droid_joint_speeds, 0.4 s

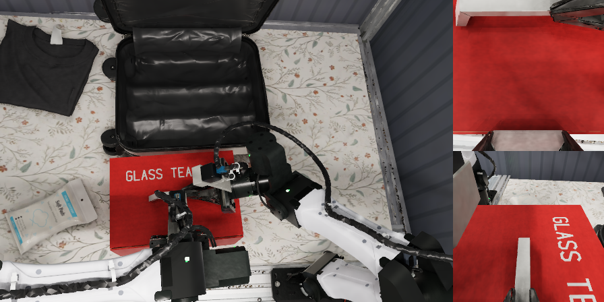R joints 35 77 34 8 -55 -28, 184 -10 163, -8 94 -32, 100 8 -2, 12. L joints -86 97 81 -75 -21 -89, 85 9 152, 36 3 -93, 7 -100 -1, 54. Camera 1 7 886, 35 -13 -93, -4 -99 12

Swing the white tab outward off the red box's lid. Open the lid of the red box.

[0.00, 0.00, 0.00, 0.00, 0.00, 0.00, 1.00, -0.26, 0.09, -0.05, -0.05, -0.34, -0.31, 0.87]
